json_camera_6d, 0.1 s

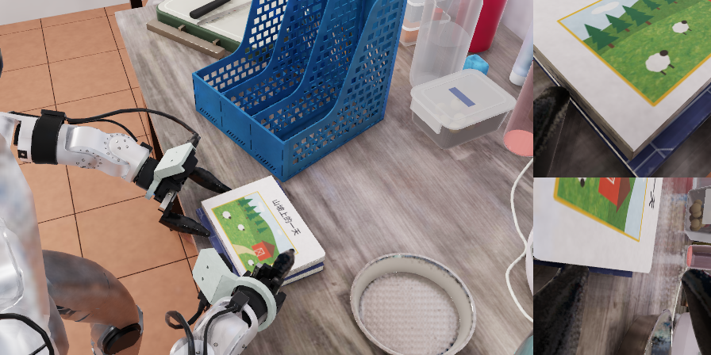R 21 130 786, 42 -29 86, 35 -82 -45, 48. L -83 52 896, 85 50 15, -30 69 -66, 78. Camera 706, 0 -69 -72
{"right": {"position": [0.021, 0.130, 0.786], "rotation": [-0.837, -0.490, 0.245, 0.348, -0.821, -0.453], "gripper": 0.048}, "left": {"position": [-0.083, 0.052, 0.896], "rotation": [0.430, -0.517, -0.740, -0.296, 0.693, -0.657], "gripper": 0.078}}

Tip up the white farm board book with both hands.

{"right": {"position": [0.012, 0.117, 0.790], "rotation": [-0.844, -0.499, 0.198, 0.391, -0.824, -0.410], "gripper": 0.048}, "left": {"position": [-0.081, 0.059, 0.881], "rotation": [0.393, -0.506, -0.768, -0.344, 0.693, -0.633], "gripper": 0.078}}
